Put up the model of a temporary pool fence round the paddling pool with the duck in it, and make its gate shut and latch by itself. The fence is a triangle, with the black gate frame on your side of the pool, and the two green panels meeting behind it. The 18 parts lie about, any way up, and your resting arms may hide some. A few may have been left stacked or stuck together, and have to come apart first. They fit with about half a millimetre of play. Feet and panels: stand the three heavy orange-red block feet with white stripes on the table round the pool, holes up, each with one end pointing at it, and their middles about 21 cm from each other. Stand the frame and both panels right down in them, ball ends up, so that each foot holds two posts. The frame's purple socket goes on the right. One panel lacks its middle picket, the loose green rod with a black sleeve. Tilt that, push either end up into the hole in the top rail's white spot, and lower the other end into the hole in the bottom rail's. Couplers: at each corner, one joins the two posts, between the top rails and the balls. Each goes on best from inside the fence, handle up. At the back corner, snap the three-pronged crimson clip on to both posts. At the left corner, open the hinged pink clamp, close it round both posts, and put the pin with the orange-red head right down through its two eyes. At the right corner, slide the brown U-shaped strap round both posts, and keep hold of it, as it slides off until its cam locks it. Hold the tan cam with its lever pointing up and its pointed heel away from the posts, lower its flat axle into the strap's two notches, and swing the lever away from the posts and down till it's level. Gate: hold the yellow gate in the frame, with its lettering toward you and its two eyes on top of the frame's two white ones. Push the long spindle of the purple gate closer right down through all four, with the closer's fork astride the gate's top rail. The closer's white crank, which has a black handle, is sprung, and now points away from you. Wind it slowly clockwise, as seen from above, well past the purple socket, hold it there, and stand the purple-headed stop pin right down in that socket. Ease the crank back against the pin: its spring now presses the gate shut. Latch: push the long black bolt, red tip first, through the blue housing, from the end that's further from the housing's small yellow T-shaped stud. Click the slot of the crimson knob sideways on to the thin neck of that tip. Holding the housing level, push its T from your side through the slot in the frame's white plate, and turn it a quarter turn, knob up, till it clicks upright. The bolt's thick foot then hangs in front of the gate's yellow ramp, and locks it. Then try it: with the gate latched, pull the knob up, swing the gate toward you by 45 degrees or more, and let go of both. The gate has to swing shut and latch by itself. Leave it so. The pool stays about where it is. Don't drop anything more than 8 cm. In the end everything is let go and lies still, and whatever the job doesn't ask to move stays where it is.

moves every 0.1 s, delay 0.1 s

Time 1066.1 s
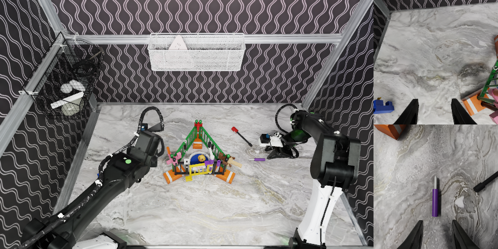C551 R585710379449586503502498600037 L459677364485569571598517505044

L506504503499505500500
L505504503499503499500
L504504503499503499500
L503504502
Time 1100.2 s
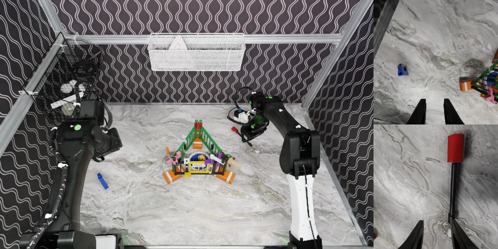C551 R566711400484598506583510555036 L432661356494591540590487542025

R494494541520499500500 L456534467483474494500
R495494537518499501500 L453546490486483497500
R497493534516500501500 L466563508485498499500
R497492531514500502500 L479574521484510499500
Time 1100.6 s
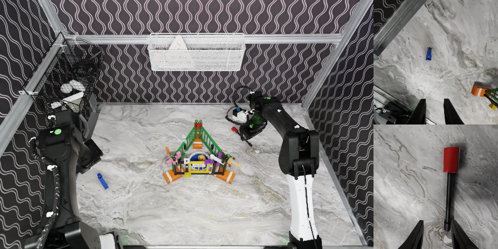C551 R565711404485598512582505557036 L416670347490597523573491568025

R497492527513500502500 L490568524489515500500
R497493523511500502500 L491557524493515501500
R498494519509500502500 L495547515496512501500
R498495513506500501500 L498545507495509500500
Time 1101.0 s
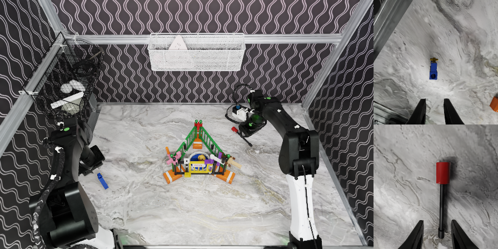C551 R565711409485597520582501558036 L412692354493599512580498560025

R499496508504500501500 L502541494492506499500
R500497504 L505536487490504498500
R500498502 L504525488492503498500
L504516490494502499500
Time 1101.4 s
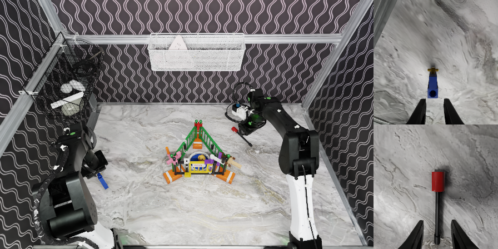C551 R565710411484596524582499558036 L412701353495600508582500558025

L503512492495502499500
L503511492495502499500
L503510491494502499500
L503510490494501499500
